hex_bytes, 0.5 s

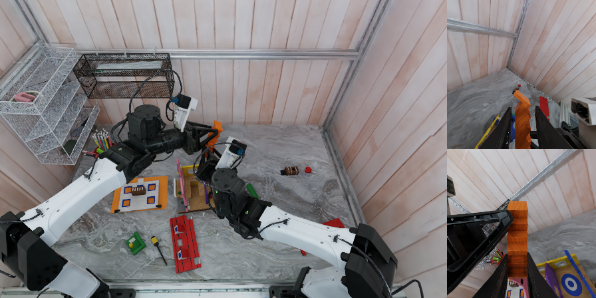R -40 551 444, -27 4 96, 76 62 19, 25. L -38 506 481, 87 19 46, 50 -36 -79, 36. Camera 877, 0 77 64, 100 0 0

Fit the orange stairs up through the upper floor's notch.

80080D7EB7FA8057FED8C7E97EC7428067FA8059A9
